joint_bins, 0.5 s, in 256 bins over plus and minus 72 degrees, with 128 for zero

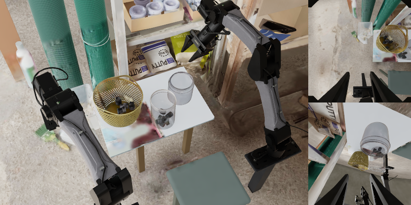R joints 7 125 129 -82 -37 86, 442 -173 538, 9 63 -77, -96 -16 -24, 49. L joints 11 75 99 -83 7 11, 274 367 651, 50 -1 -86, -3 -100 -1, 50. Camera -409 373 1566, 54 -25 -80, -42 -91 0

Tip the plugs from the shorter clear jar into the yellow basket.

128 127 127 129 128 128 138 128 128 128 128 128 128 139
